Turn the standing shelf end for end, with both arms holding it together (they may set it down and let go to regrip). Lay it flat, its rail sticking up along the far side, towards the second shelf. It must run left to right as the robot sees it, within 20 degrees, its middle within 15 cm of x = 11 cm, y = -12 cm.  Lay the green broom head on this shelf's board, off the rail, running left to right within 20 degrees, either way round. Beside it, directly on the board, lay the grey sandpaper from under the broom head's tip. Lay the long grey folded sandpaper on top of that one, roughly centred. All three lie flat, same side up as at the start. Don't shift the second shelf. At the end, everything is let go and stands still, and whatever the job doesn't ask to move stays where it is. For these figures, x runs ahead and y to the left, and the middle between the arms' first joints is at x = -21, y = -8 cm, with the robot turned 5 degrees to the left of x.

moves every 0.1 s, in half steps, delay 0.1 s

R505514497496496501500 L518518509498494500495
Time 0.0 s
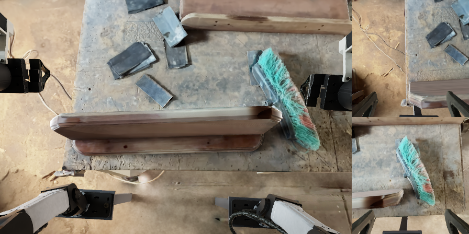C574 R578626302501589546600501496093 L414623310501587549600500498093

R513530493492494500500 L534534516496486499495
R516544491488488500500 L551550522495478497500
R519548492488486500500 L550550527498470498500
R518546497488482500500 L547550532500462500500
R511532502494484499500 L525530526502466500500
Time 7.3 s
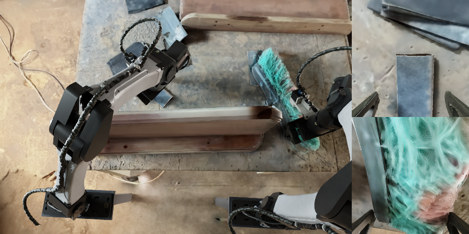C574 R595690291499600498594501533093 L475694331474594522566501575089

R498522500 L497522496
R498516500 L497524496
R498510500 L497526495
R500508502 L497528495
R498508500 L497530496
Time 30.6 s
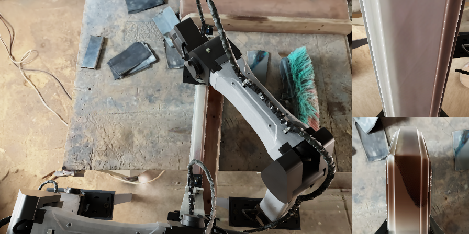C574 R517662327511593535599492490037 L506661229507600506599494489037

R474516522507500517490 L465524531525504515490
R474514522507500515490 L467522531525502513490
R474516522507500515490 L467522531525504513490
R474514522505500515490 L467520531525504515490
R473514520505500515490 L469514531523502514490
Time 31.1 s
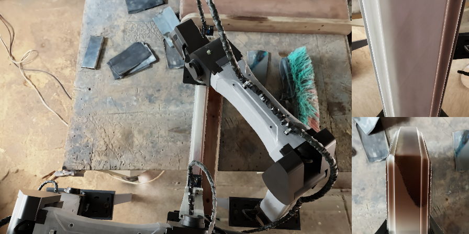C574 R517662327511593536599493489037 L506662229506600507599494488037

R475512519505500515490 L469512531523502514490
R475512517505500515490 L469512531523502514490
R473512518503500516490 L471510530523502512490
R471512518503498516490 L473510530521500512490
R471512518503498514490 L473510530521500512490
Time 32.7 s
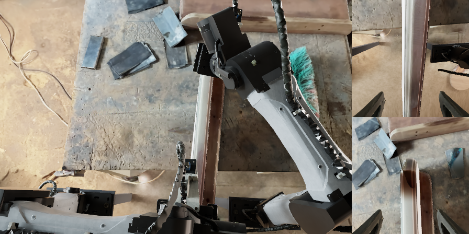C574 R522639325495584554598515486073 L504643238517598513598484492074

R549560378456486505500 L470524585518508500500
R547566379456484505500 L476526586518508498500
R525560401460482502500 L498522564516508497500
R519552398462480503500 L503518567516508497500
R518554393460480504500 L505518576517508495500
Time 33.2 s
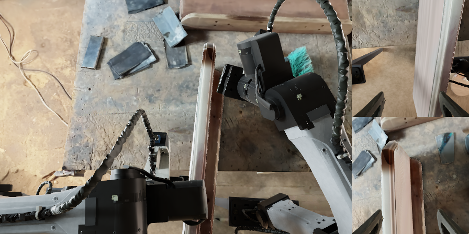C574 R533638311489586551597521485073 L492643251518597518598483492074

R527560377458480506500 L495522597518506497500
R516552395462482503500 L503516575516508497500
R505550391462482503500 L515512577516510497500
R498552384460482504500 L523516583516512497500
R502558367456482503500 L520520602516508499500
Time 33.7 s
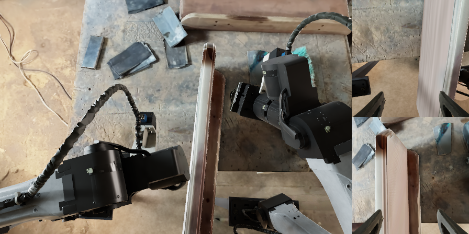C574 R539639299483586549595527487073 L486643265521595524598480493074

R500552386458484502500 L521520577514510499500
R487550384457484500500 L534516577514512497500
R478554378455484501500 L543518583514512497500
R475558364453484499500 L547518603514508497500
R473552361455490497500 L561520612515508501500
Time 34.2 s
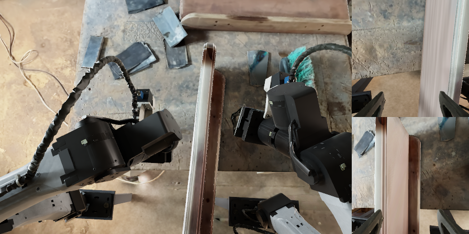C574 R538639286478586546595530491073 L485643277522593528598479493074

R469550363456492494500 L575516612516510501500
R470554369455496489500 L581510610518510500500
R493556402458502484500 L564510585516510499500
R494554409459506478500 L566510585516508501500
R490552410462506475500 L569512590517506505500
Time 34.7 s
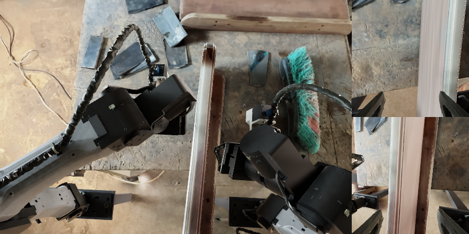C574 R528639269468587538593536496073 L492644291521593532598481491074

R478550396464500472500 L582512604518504507500
R497544421468504472500 L562520588516504507500
R499538431471510469500 L560524586516502509500
R494532430475508468500 L562520588516502511500
R482532418475502468500 L574518597518502511500
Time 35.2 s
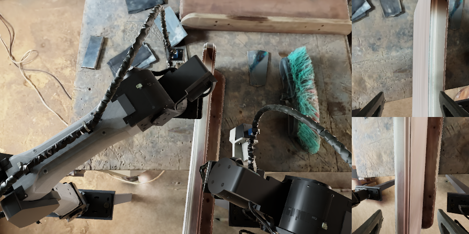C574 R519641257468590530593535492073 L502644302521591535598482489074

R499532435479504467500 L559528582514502511500
R510534447483506465500 L545536571513502514500
R515532452485504464500 L537532566513500514500
R515526450485500466500 L542528569513500512500
R518530456487498464500 L539532564513500514500
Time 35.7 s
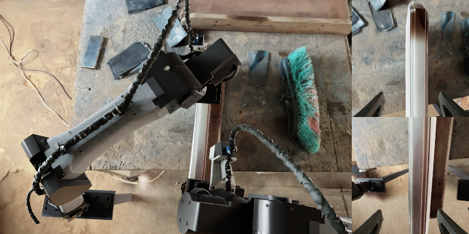C574 R509642247470592525594534489073 L512643311519590540598484488074

R525532462489498463500 L534538557511502514500
R530532468489496463500 L527538552509502515500
R535530469491496463500 L526538548509502513500
R535530469491494463500 L526536548508502511500
R532530467491494463500 L526540548508502511500
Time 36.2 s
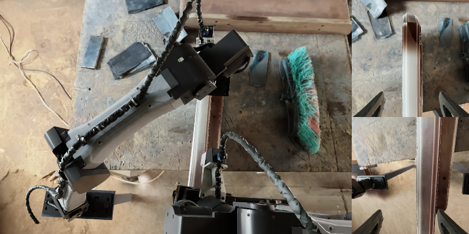C574 R505642244471593523594533487073 L516642315517589542598487488074

R533532469491494463500 L528540548508502511500
R537532472493494463500 L525540546508502511500
R542530475493494463500 L521542543508502511500
R545530479493494463500 L516542538506502511500
R546530483493494463500 L516540538506500511500
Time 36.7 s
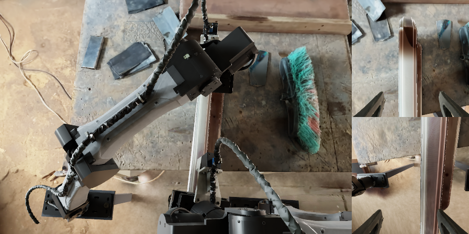C574 R503642242471593522594532486073 L517642317516589543598488488074

R548532482495492462500 L516540538508500509500
R548532482495492462500 L518540537508500509500
R546528483493492467500 L514540532505502507500
R544520487495494473500 L511530524503502505500
R541512490496496478500 L507516515
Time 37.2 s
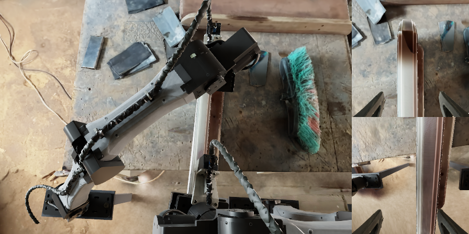C574 R504645241478595520596525487073 L519646320513589544599492487074

R533508493497496482500 L504502507
R524504497498498488500 L502496502
R514502499500498492500
R508502500
hold
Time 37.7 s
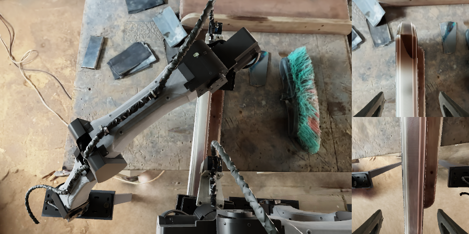C574 R509646239486597518598517488073 L519648322513588545599493486074

hold
hold
hold
hold
hold
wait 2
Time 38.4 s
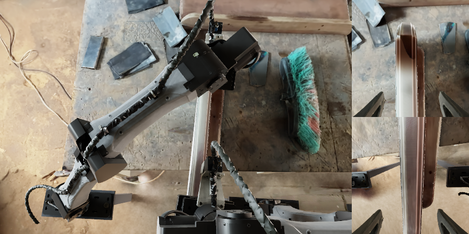C574 R509646239486597518598516489073 L519647322513588545599492486074

hold
hold
hold
R498508502499500494500 L498512498497498505500
R498516500498500488500 L494522499491498508500
R498534500496500478500 L491542498488498513500
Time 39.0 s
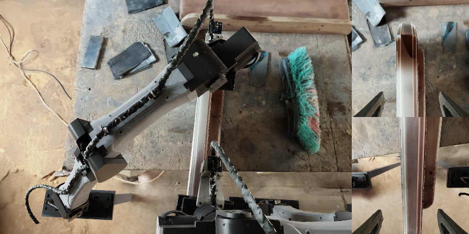C574 R509646239487597519598515489073 L519647322512588545599493486074

R500544500495500474500 L487556496485498517500
R504536499496500478500 L487548494487498515500
R508538498495500485500 L491542496490498510500
R510536498494500489500 L493534497493498505500
R510538498494500491500 L495530497
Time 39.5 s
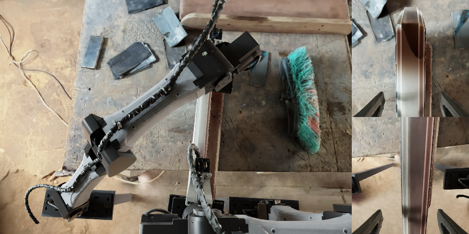C574 R507653239497598519599505490073 L518655322505592540599501487074

R505532497495500493500 L495530497
R504528497495502495500 L498520498
R504524497495502495500 L500506500
R505526497495502495500 L502494502501498494500
R505526497495502495500 L502488500502498491500
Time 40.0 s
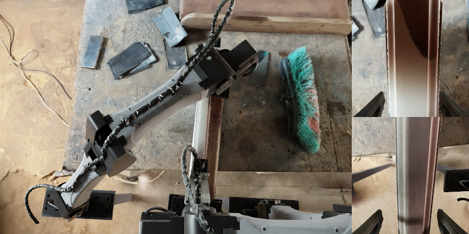C574 R508657240499598518600502490073 L517664321500593536599505487074

R507526496495502495500 L500490500501498494500
R505520497495502495500 L500490498501498494500
R505514497495502495500 L498486498501498494500
R505510497495502495500 L498486498501498494500
R507508496495502495500 L495486497
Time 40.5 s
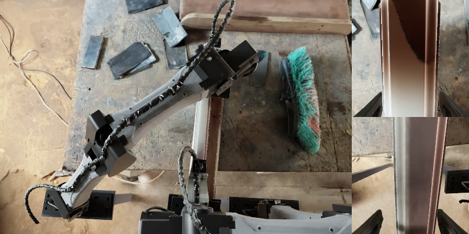C574 R507660240500598518600502490073 L518664322501593537599504487074

R507508496495502495500 L495486497
R509508496495502497500 L495484495
R507508496495502497500 L497482496
R508506498 L498480498
R504500499 L500486500
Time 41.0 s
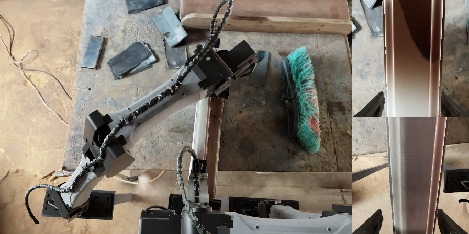C574 R508661239501599517599500490073 L518664321502593536599503488074

hold
L500506500
L500508498
L500508498
L500506500
hold
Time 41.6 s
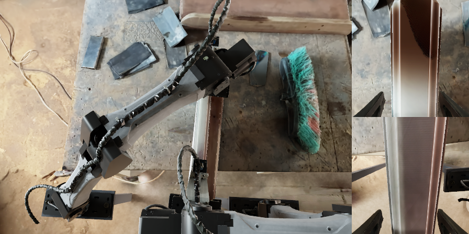C574 R508661239502599516599500490073 L517662321503593537599502488074

hold
hold
R502500500500500500460 L502500500500500500460
R502498500500500500460 L502500500500502500460
R502498500500500500460 L502500500500502500460
R496498501500500502463 L498500500500500502463
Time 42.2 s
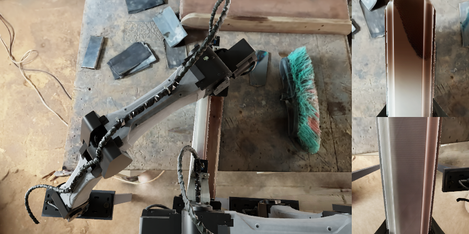C574 R509661239503599516599499490038 L518662321504593537599500488037

R496498501500500502463 L496500501500500502464
R496498501500500502463 L496500501500500502464
R490486502 L492488502
R486474501 L488476502
R480458502 L482460503
R476442503 L476444505
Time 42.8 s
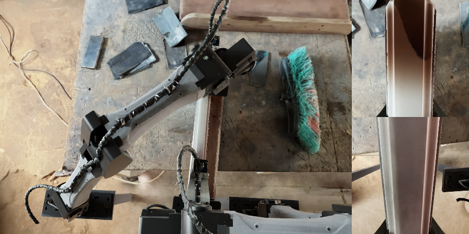C574 R509661239504599516599498489037 L518662321504593536599500488037

R474432503 L474434503
R483428505 L472424503509498502490
R499440504504494501490 L479428506512496498490
R510454508507494496490 L487434509515496495490
R516466509507492495490 L494438511517496493490
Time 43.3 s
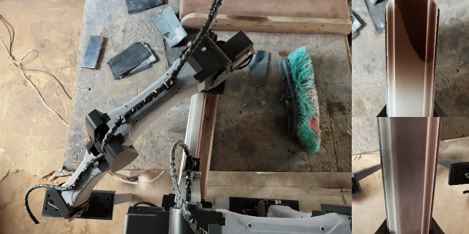C574 R502655239500599512599502486037 L515660320500596529599504485037

R516468511509492494490 L496438513518496490490
R516468511509492494490 L496438513519496492490
R514468509509492494490 L494438513519496492490
R514470509507494496490 L494440513519496492490
R514476509507494496490 L494448513517496495490
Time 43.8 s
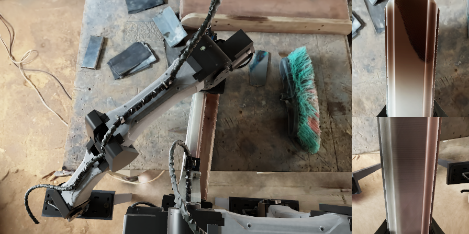C574 R503653238502599512599500487038 L515658320501595530599503486037

R512484510508494498490 L494456511515496495490
R508488511508496498490 L494460513515496495490
R508492511506498499490 L496466511514498497490
R505494507 L498476511510498498490
R507496503 L503488505505500497490
